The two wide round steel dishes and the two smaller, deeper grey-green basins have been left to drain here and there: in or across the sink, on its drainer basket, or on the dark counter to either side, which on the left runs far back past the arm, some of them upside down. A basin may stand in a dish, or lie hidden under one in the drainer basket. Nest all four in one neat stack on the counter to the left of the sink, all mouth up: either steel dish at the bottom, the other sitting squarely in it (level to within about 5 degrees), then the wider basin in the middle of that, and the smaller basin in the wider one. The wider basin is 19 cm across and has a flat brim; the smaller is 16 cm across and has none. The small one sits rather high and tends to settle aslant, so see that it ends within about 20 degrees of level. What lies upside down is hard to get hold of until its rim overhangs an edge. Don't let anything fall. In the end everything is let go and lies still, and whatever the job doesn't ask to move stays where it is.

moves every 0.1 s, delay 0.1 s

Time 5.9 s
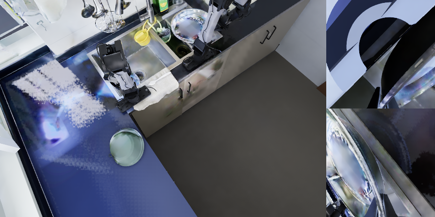C567 R559745485438578514575563478008 L416769395463593500518507598009

R500500501500501500493 L499500501500500500492
R498490499499501501493 L504494496499503497492
R495480496498500503493 L508488491497507494492
R495470496498500503493 L508479496500509494492
R494460496498501503493 L507473501503510494493
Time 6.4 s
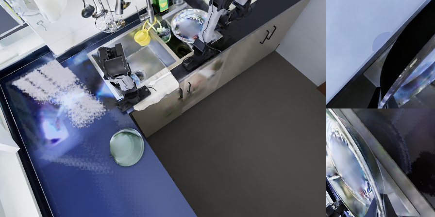C567 R560745485439578513575562478008 L417767394464593501521507597008

R492455497499501504493 L503471512508508495493
R491455497499502504493 L500469523513507497493
R490464497499502505493 L497473527513506499493
R489472497499502505493 L496478528512504500493
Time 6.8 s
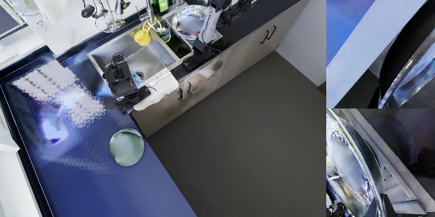C567 R562736486441580514577560480008 L418760393468594506528503596008

R489478497499502505493 L494482527511503500493
R491479498500502504493 L493482528512502501493
R492479499501502503493 L492482529514501501493
R492480499501502503493 L493482530514502502493
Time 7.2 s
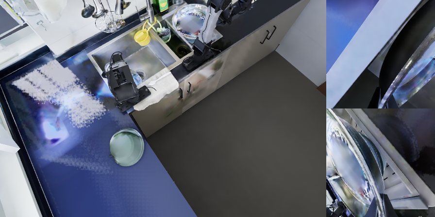C567 R562735486441580513577561479008 L418759393468595506528503596008

R492480499500502503493 L493483530513501502493
R491481499500502504493 L494484529512502501493
R491482499500502504493 L493484528512502501493
R491482498500502504493 L493484528512502501493
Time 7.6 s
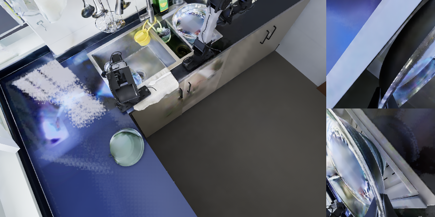C567 R562734486441580514577560480008 L418758394468595508529502596008

R491484499500502504493 L494486526511501502493
R492488499500501504493 L496490520509501502493
R493493500500501504493 L497495514507501501493
R495497501500501503493 L498497509505500501493
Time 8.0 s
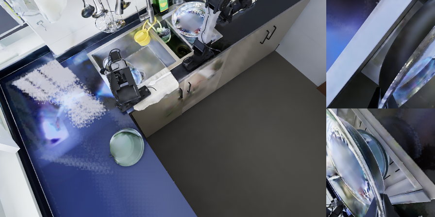C567 R560731485440579513576561479008 L417755399468593515529495595008

R497499502 L499498506503500501493
R499500502 L499499503
hold
hold
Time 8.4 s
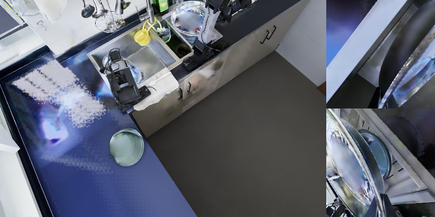C567 R560730485439578514575563478008 L417755400467593517530493595008

hold
hold
hold
hold
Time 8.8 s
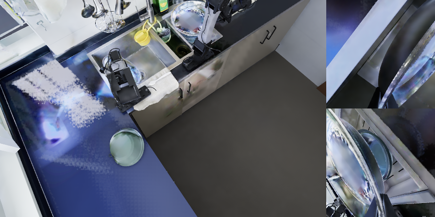C567 R560730485439578514575563478008 L417755400467593517530493595008

hold
hold
hold
hold
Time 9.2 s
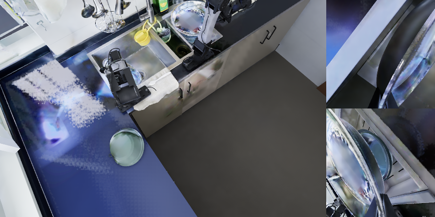C567 R560730485439578514575563478008 L417755400467593517530493595008

hold
R487503498496500500493 L506490500502505491493
R473504495492501499493 L513479500504510481493
R452504488489498498493 L503460503510508478493
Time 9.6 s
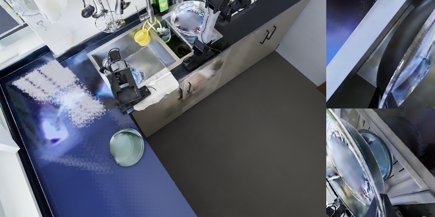C567 R557730485439578512575562477008 L416752401471594520528488595008

R439504482487496497493 L496448504515506478493
R433502478489493494493 L485448494517501481493
R432502477491492491493 L480452487518497483493
R433500477495492490493 L478464474518493482493
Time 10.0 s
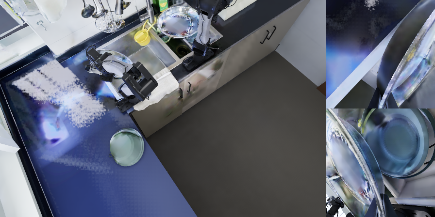C567 R536729480440580498579558480008 L405736399476592531515472595008

R435499479499492490493 L479473468519491482493
R435500480503494493493 L485483459522489482493
R434500482506496496493 L488486457525487484493
R433500482507498502493 L492494450528484487493
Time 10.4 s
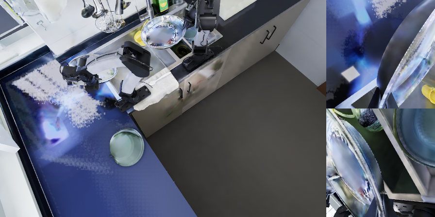C567 R512726468450585486586550497008 L390727381477591536486461591008

R430497484508499508493 L493500445529481490493
R435498486508500511493 L501507453530480492493
R438496489508499514493 L507512463531481494493
R452497496508499513493 L510515482528486497493
